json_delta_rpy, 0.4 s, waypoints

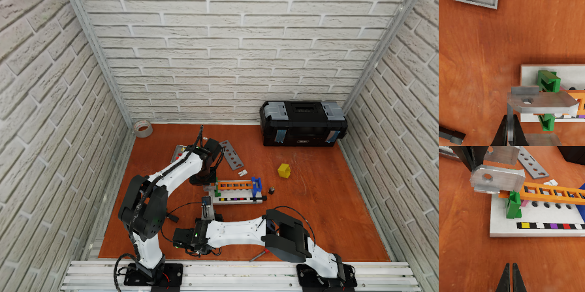R 208 97 59, 81 -15 -56, -3 -98 22, 3. L 325 141 95, 17 1 -99, 3 -100 0, 6. Camera -118 80 895, 62 0 -78, 0 -100 1

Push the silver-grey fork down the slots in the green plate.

{"right": {"position": {"x": 0.0, "y": -0.2, "z": 0.2}, "rotation": {"roll": 0.0, "pitch": 0.0, "yaw": 0.1}}, "left": {"position": {"x": 0.2, "y": -0.2, "z": -6.9}, "rotation": {"roll": 0.1, "pitch": 0.3, "yaw": 0.0}, "grip": 0.00}}
